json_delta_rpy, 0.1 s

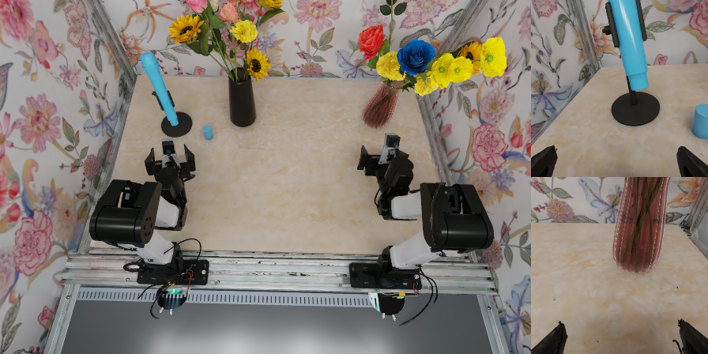R 377 -315 89, 96 -4 -28, -3 -100 4, 93. L 344 346 112, 95 30 -11, 28 -95 -17, 93. Camera -157 45 907, 46 0 -89, 2 -100 1

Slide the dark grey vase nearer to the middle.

{"left": {"position": {"x": 5.3, "y": -13.3, "z": 2.3}, "rotation": {"roll": -0.9, "pitch": -0.1, "yaw": -3.8}}}
